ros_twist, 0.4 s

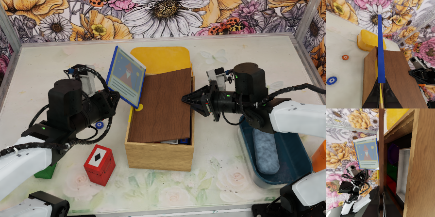R 283 -51 174, 39 86 -33, -4 -34 -94, 6. L 291 142 196, 76 -53 -37, -24 -76 61, 7. Camera -240 47 813, 61 -4 -79, -6 -100 0

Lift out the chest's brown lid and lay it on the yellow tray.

right_twist: {linear: {x: -0.005, y: -0.004, z: 0.039}, angular: {x: -0.04, y: 0.05, z: 0.00}}
right_gripper: {position: 0.000}
left_twist: {linear: {x: -0.007, y: 0.006, z: 0.023}, angular: {x: 0.02, y: 0.08, z: 0.00}}
left_gripper: {position: 0.000}
